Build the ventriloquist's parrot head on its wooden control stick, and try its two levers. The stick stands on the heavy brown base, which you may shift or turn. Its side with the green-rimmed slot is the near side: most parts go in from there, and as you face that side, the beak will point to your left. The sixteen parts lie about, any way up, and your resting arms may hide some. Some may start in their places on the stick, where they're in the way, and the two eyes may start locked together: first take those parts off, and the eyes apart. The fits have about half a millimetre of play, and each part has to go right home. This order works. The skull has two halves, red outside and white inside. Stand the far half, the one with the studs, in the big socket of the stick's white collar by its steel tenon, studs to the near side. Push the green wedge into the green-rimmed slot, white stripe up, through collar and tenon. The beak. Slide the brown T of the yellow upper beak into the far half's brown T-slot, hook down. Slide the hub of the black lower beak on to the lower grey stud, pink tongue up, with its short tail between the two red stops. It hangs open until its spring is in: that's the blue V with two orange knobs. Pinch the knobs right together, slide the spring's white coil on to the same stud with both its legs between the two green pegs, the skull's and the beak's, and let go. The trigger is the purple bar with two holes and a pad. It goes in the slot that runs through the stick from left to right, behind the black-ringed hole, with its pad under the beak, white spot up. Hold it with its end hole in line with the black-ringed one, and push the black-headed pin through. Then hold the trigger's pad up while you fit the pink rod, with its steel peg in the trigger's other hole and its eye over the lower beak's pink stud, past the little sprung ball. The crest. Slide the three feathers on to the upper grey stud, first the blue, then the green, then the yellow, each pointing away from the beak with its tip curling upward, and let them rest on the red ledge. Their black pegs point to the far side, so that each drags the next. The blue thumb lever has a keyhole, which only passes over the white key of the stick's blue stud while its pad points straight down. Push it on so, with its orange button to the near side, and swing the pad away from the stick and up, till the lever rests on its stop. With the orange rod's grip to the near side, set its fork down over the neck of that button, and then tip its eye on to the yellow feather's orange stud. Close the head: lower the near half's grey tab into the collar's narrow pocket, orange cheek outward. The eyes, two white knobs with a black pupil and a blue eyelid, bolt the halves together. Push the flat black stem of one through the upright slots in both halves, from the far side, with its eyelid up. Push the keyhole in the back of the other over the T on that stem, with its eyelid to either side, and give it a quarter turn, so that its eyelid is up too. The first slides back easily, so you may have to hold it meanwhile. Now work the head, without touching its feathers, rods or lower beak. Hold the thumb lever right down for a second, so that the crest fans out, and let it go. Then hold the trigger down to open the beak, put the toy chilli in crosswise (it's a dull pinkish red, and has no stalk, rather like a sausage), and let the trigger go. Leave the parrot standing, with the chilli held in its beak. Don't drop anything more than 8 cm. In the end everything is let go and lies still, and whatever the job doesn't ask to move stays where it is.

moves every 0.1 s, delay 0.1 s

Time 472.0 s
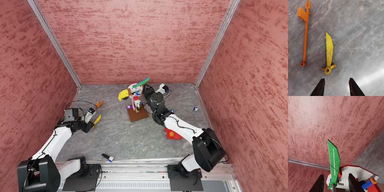C551 R502643389470502595532594508034 L406701352514585551587514452037

L491511500499505500500
L489512499498504500500
L491511498498504499500
L494509499499504499500
